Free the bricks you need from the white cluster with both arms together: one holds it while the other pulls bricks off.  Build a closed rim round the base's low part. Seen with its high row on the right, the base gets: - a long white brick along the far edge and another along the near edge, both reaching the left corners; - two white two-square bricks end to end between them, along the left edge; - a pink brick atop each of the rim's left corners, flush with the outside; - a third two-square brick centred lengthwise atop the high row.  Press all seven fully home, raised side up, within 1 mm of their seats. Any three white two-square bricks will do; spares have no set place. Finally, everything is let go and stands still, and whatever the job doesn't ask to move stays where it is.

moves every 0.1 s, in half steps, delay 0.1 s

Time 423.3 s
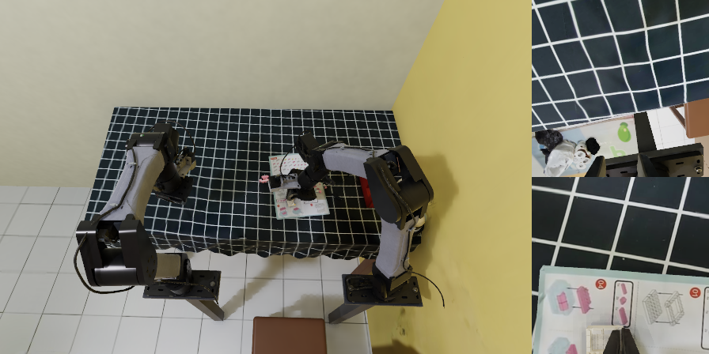C558 R516716360455589490481502598003 L437687343500600499596500472025

R502498498
R504498498
R504498496
R502494498
R500490500
R502480498
R504468496
R504468496
R504470498
R502474498
R502478498
R502480498
R502482498
R502484498
R502486498
R502486498
R502488498
R502488498
R502486498
R502488498
R502488498
R502486498
R502488498
R502486498
R502488498
R502488498
R502486498
R502488498
R502488498
R502486498
R502488498
R502486498
R502488498
R502488498
R502488498
R502486498
R502488498
R502488498
R502488498
R502488498
R502488498
R502488498
R492480506504500506500
R481474511507500512500
R483450511507500512500
R483426511507500512500
R488398505505500510500
R490380503503500510500
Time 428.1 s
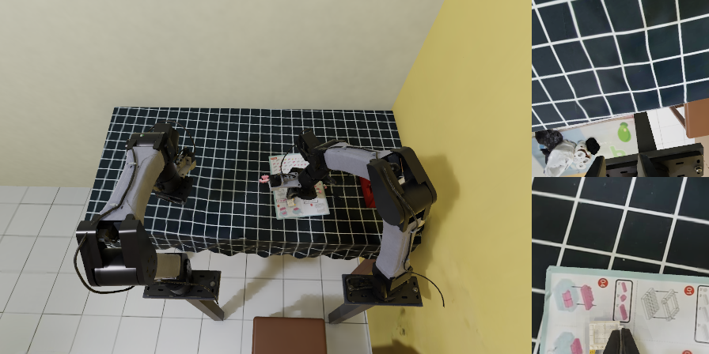C558 R516712360454588491481500598003 L437687343500600499596500472025

R494404498502500508500
R501440490498500504500
R505476486494500502500
R503490490494500500500
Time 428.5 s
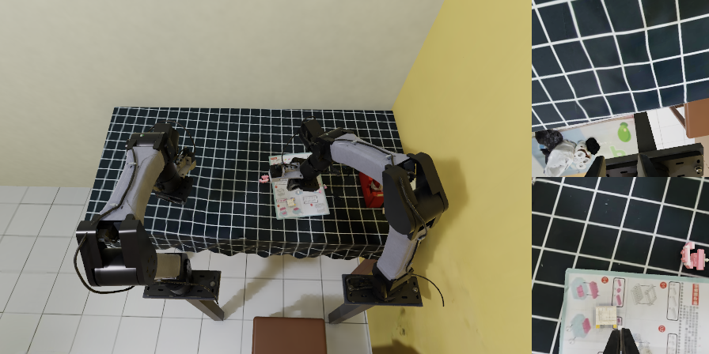C558 R516701360453588492481498598003 L437687343500600499596500472025

R500494498
R500498500498500500500
R500504502
R500506502
